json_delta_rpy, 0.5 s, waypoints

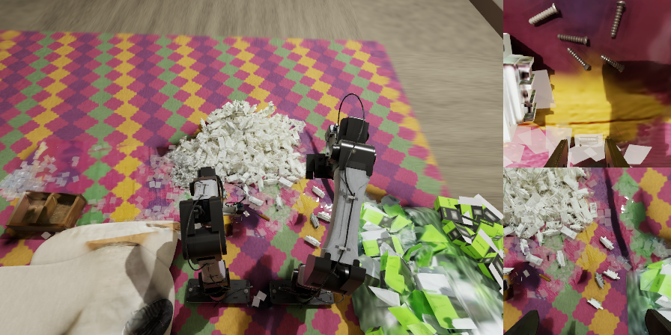R 277 -178 305, 46 0 -89, -2 -100 -1, 92. L 239 172 15, -1 1 -100, -99 -17 1, 33. Camera -187 47 986, 57 -1 -82, 1 -100 2

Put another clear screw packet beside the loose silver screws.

{"right": {"position": {"x": 0.1, "y": 0.0, "z": 0.1}}, "left": {"position": {"x": 50.1, "y": -4.4, "z": 35.0}, "rotation": {"roll": -4.2, "pitch": -5.6, "yaw": 13.4}, "grip": 0.35}}
